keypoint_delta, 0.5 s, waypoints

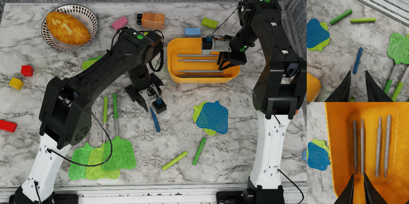R 245 791 443, -32 93 -17, 1 18 98, 20. L 5 774 285, 27 87 -42, -85 1 -52, 31. Camera 850, 2 93 36, 100 -2 0

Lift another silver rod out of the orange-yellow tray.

R501487496498497491497500499 L500507500493497493501499496
